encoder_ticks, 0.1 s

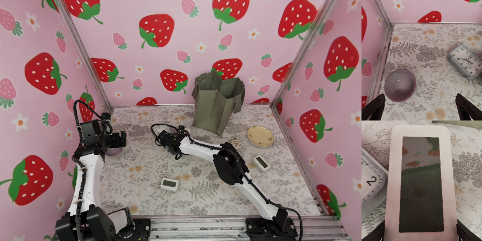R joints 53 144 121 -50 33 60, 398 72 30, 57 -14 -81, -21 -98 3, 71. L joints 18 68 58 -33 13 12, 339 377 229, 76 0 -65, 0 -100 0, 95. Camera -135 56 886, 65 2 -76, 0 -100 -2
2653,3690,3421,1474,2420,2728,71,2247,2817,2705,1677,2195,2188,95

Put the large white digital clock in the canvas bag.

2650,3640,3371,1502,2407,2713,30,2247,2817,2705,1677,2195,2188,95
